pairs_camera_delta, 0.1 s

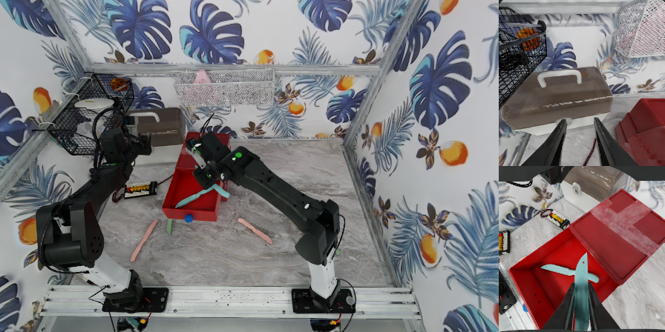R -151 27 744, -49 13 86, 68 -56 47, 18. L -406 -117 874, 5 -57 82, 100 5 -2, 41. Camera 872, 0 -63 -78

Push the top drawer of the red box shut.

R: position x=-27 y=+2 z=+4 rotation rx=+0.1 ry=+1.6 rz=+1.2 grip=-18 | L: position x=-2 y=-24 z=+25 rotation rx=-1.1 ry=-1.2 rz=-2.3 grip=+1
